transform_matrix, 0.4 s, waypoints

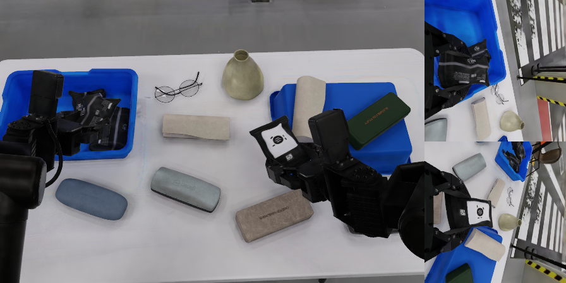R 464 -150 146, 65 28 -71, 40 -92 0, 68. L 576 261 115, 67 -21 -71, -29 -96 0, 65. Camera 136 7 852, 46 -1 -89, -3 -100 0
right matrix: 0.652 0.398 0.645 0.464 0.280 -0.917 0.282 -0.150 0.704 -0.003 -0.710 0.146; gripper: 0.068
left matrix: 0.681 -0.294 0.671 0.576 -0.210 -0.956 -0.205 0.261 0.701 -0.001 -0.713 0.115; gripper: 0.065

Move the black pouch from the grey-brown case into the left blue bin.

right matrix: 0.460 0.758 0.462 0.435 0.533 -0.652 0.540 -0.084 0.710 -0.002 -0.704 0.140; gripper: 0.062
left matrix: 0.711 0.011 0.703 0.638 0.011 -1.000 0.004 0.383 0.703 0.005 -0.712 0.105; gripper: 0.058
